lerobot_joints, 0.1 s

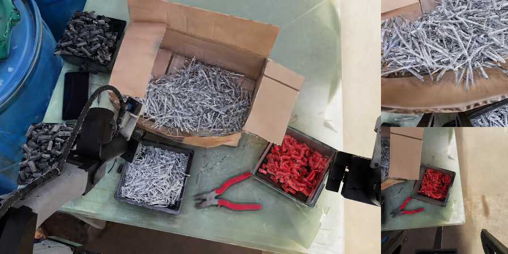R joints -13 77 98 -84 -5 -11, 273 -276 316, 45 0 -89, -1 -100 0, 93. L joints -3 82 29 9 13 10, 345 179 65, 68 -25 -69, -32 -95 3, 27. Camera 51 -32 896, 37 9 -92, 24 -97 0
{"right_j1.pos": -12.7, "right_j2.pos": 77.2, "right_j3.pos": 97.6, "right_j4.pos": -84.2, "right_j5.pos": -5.2, "right_j6.pos": -10.7, "right_grip.pos": 100, "left_j1.pos": -2.5, "left_j2.pos": 82.1, "left_j3.pos": 28.6, "left_j4.pos": 8.6, "left_j5.pos": 13.0, "left_j6.pos": 10.2, "left_grip.pos": 29}

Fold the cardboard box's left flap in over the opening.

{"right_j1.pos": -12.7, "right_j2.pos": 77.2, "right_j3.pos": 97.6, "right_j4.pos": -84.2, "right_j5.pos": -5.2, "right_j6.pos": -10.7, "right_grip.pos": 100, "left_j1.pos": -3.6, "left_j2.pos": 81.9, "left_j3.pos": 30.6, "left_j4.pos": 11.4, "left_j5.pos": 12.3, "left_j6.pos": 9.3, "left_grip.pos": 28}
